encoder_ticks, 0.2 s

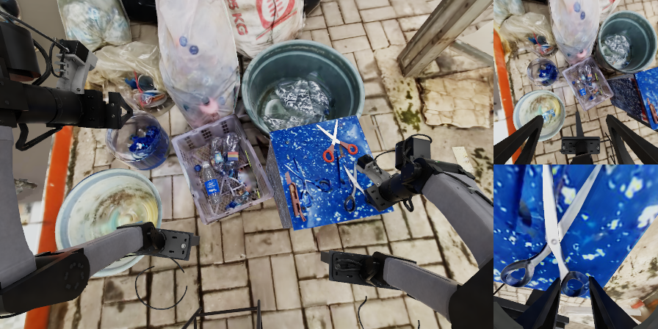R joints -6 82 42 -51 1 -40, 205 -326 17, -2 0 -100, 56 -83 -1, 41. L joints 13 76 98 -84 8 10, 273 353 297, 46 -2 -89, 2 -100 3, 92. Camera 55 0 713, 29 9 -95, 12 -99 -6
1985,2985,2530,1472,2060,1596,41,2193,2913,3161,1089,2135,2161,92

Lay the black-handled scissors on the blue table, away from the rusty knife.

1990,2989,2528,1486,2057,1602,0,2193,2913,3161,1089,2135,2161,92
